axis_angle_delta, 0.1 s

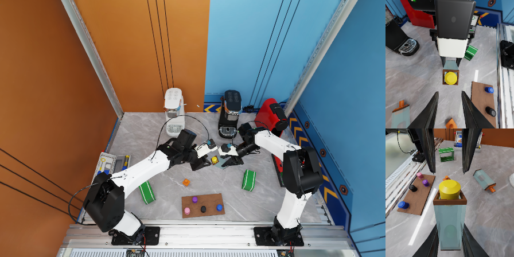R 299 -83 120, -21 76 -61, 97 26 0, 36. L 277 -4 176, 21 -71 -67, -96 -29 1, 41. Camera -123 59 877, 64 1 -76, 1 -100 0

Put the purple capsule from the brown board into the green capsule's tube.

right rotation: -0.99 -0.16 -0.04 0.1; gripper: 0.0
left position: -0.1 -1.0 1.2; rotation: -0.82 -0.34 -0.46 3.3; gripper: 4.2
